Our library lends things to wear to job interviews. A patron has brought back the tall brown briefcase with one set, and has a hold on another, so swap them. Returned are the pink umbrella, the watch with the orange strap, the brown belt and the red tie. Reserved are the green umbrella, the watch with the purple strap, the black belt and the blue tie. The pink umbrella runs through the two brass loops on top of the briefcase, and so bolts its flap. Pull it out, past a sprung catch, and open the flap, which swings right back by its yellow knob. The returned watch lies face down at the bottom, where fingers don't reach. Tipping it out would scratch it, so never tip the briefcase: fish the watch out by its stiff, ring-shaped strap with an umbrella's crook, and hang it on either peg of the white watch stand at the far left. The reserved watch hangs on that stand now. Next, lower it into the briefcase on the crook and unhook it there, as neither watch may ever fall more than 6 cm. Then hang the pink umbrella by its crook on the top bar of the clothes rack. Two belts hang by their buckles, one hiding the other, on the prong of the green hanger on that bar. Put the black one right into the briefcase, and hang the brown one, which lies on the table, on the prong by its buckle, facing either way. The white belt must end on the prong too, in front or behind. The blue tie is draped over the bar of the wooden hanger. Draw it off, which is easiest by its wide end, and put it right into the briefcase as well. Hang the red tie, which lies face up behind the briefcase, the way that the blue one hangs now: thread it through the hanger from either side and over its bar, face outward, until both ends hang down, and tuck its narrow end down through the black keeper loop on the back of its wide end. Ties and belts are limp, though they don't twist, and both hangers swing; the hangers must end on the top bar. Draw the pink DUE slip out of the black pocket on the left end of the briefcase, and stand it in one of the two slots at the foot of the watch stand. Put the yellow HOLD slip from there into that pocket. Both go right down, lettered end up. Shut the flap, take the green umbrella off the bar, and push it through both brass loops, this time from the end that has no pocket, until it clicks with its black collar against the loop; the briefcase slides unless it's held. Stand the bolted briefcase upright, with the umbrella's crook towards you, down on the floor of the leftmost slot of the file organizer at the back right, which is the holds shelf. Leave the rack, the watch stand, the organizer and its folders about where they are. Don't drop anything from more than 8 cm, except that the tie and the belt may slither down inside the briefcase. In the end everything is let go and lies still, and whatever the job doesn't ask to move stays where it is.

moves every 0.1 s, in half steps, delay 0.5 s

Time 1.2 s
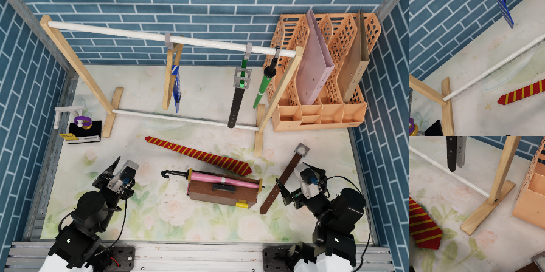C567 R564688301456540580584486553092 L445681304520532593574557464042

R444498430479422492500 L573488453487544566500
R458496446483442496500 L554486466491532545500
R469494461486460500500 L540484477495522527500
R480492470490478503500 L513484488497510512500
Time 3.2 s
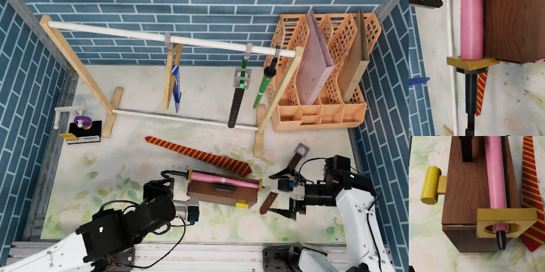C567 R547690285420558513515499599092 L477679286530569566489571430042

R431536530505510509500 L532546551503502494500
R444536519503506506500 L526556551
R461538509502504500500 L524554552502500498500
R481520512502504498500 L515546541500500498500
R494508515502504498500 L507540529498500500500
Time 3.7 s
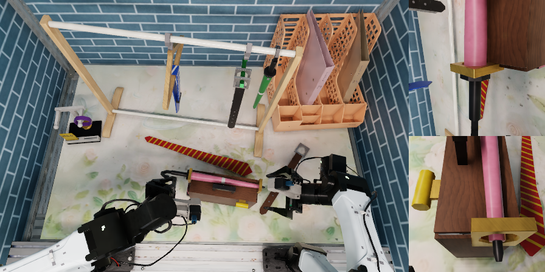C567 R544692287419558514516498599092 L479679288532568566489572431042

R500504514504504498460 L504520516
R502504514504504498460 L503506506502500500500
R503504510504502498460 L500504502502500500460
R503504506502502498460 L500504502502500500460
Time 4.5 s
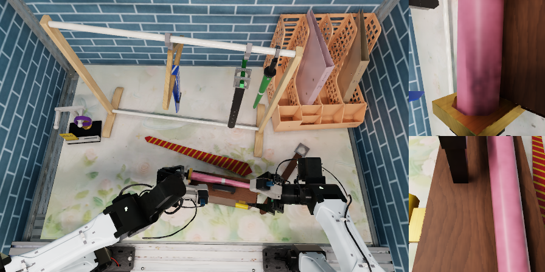C567 R534698287418556512515501599068 L483690298530569566489571431031

R513514505499506492490 L471514509501490508490
R523526505496510486490 L443526511502482518490
R525530503494510485490 L437528509502482522490
R526536499492510483490 L429532510501480524490
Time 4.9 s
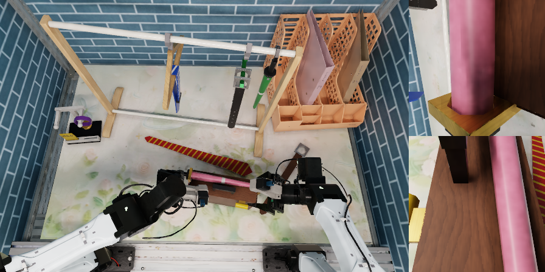C567 R534698287418556512516501599068 L483690298529569566488571431012

R528538497492510483490 L419532511501476528490
R530540495492510481490 L411532512502474532490
R522532498492508487490 L405534511502472536490
R516526498495506491490 L399536512502472538490
R506514501502502496490 L393536512503470540490
R499504506506500501490 L385536511503468542490
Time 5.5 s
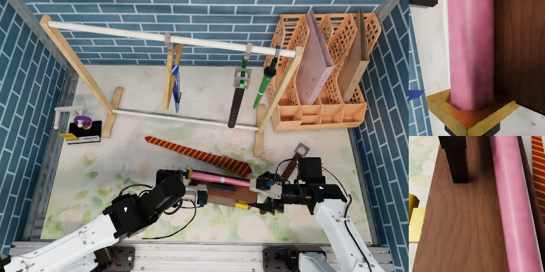C567 R534698287418556512516502599068 L482690298529569567488572431012

R497500508508498501490 L388538511503468542490
R495496509508498503490 L398540508501472540490
R495496509510496503490 L428538502497482528490
R497496508510496503490 L448536502494490519490
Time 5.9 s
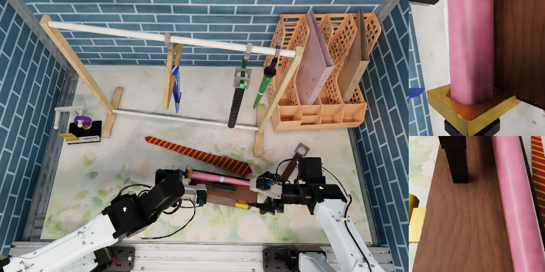C567 R534698287418556512516502599068 L481690299528568567489572432013

R498500504508496499490 L464530498493496511490
R502506500504498496490 L480524498494502503490
R502506502506498495490 L487520495494504499490
R502504502506498497490 L495514494496506496490
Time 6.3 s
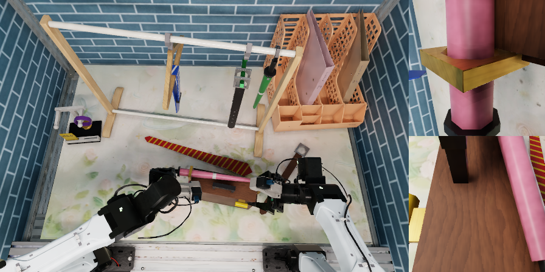C567 R534698288418556513518503598068 L476690300520568571489573433013

R502504502506498497490 L497510492495508494490
R502504502506498497490 L499504492497510492490
R502504502506498497490 L499502492497512492490
R502506500506498497490 L503500490497512492490
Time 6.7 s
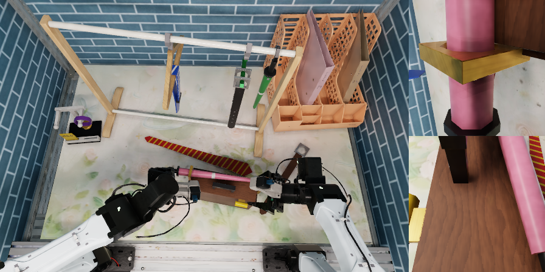C567 R534698288418556513518503598068 L475690300522568570490573432013

R502504500504498498490 L487504489495514494490
R502504502 L471506489496514498490
R502504502 L450508490494514501490
R502504502 L442510486494516501490
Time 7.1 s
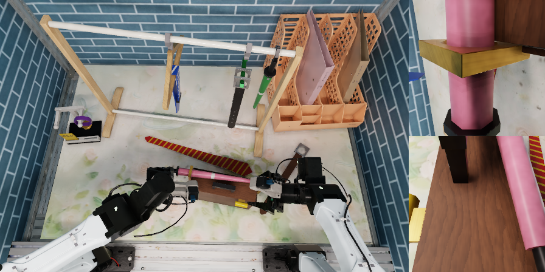C567 R534698288418556513518503598068 L475690301526568569491573432013

L438510487494516501490
L438510485494518501490
L432510486496522500490
L424512487496526498490
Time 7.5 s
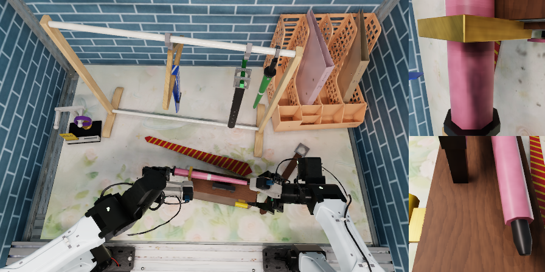C567 R534698288418556513517501599068 L471690301528568568489572432013

L416510487496526498490
L418510489498526498490
L419508497498526498490
L418506503498524498490
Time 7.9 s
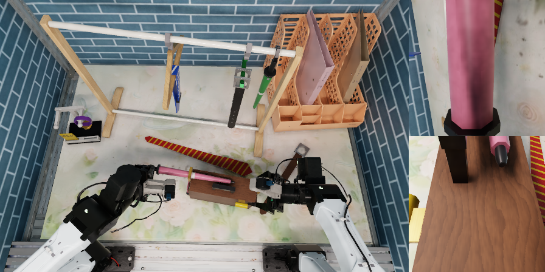C567 R534698287418556513516501599068 L459690302528568567489572432013

L424502505495518493490
L432494506496514486490
L470480501499514478490
L500472496501516472490
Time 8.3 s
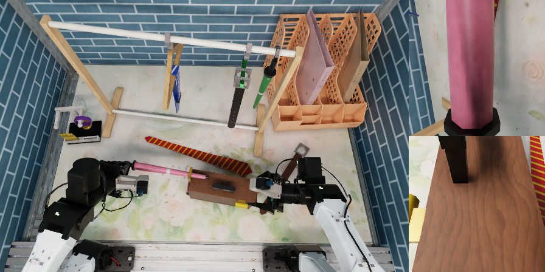C567 R534698287418556513516501599068 L439689305527568568489573433013

R502504500500500498525 L558450495494516444490
R502504500500500498525 L594438495485514421490
R500502500500500498522 L608426498483510407490
R495494493 L614420497481510404490
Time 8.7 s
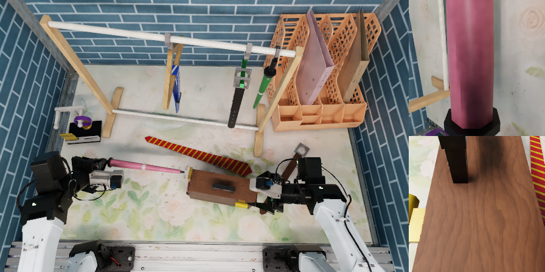C567 R534698287418556513516501599068 L420692308525571566491570429013

R505476473491496509500 L614416493483510401490
R519462456487492512500 L610412493483512403490
R546432465489502507500 L606402496487512405490
R566406478494510501500 L604402494487512405490
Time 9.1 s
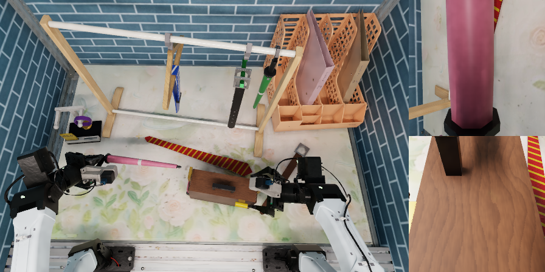C567 R535699289420558514517499599091 L424687309541565564503569428012

R559398471479548492467 L603394486489516405490
R547406452458580485467 L600382480491520404490
R528414446456608483483 L591388486491516404490
R528422463460630482500 L582396495489510405490
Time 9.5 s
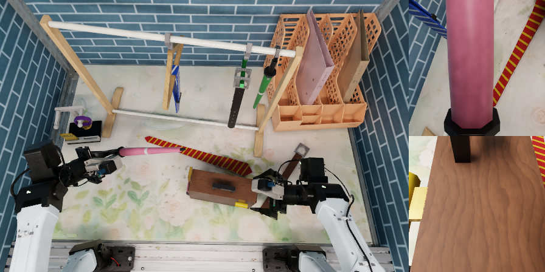C567 R538699286421559513517501599091 L438677311566546559527559424012

R521428475467640494500 L578418497486508411490
R525426487478652499500 L576434497482506415490
R504442481475648497500 L560454495483504436490
R482448470477644495500 L542464495489502455490
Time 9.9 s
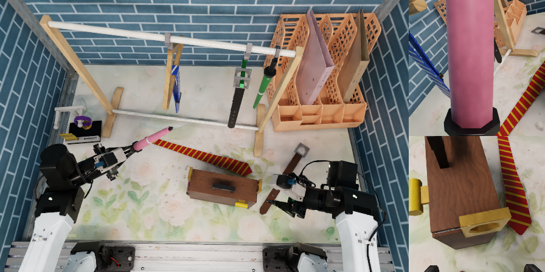C567 R548684285431565531541501591059 L454667310583517554545538419013

R456464469477642497500 L516462498499500472490
R432482466475642497500 L502466502504498485490
R414500474481640492500 L496476502505498491490
R401510481486636487500 L498480500504498496490
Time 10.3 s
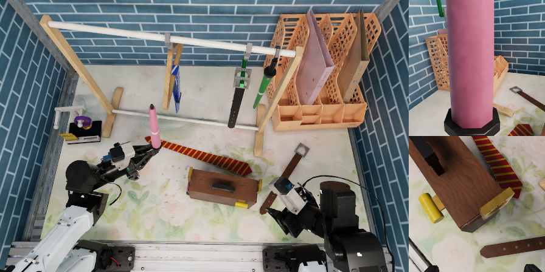C567 R547678278455578543574506567059 L470662309588491546547508412013

R408508488497614488500 L498484502
R423506495503592492500 L498486502
R462498502510566499500 L498486502
R505482511513546507500 L498486502
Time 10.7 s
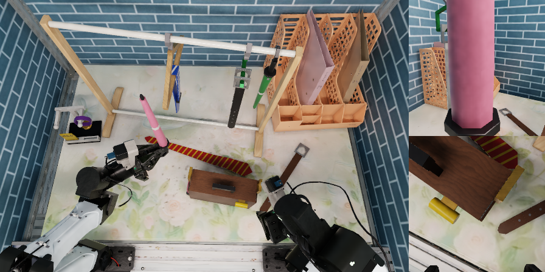C567 R542677274475588541592508538059 L474659309587481545546499411013

R517468512513528509500 L498486502
R513472511511516505500 L500486500
R511476509510508503500 L500488500
R511476509508506503500 L500492498
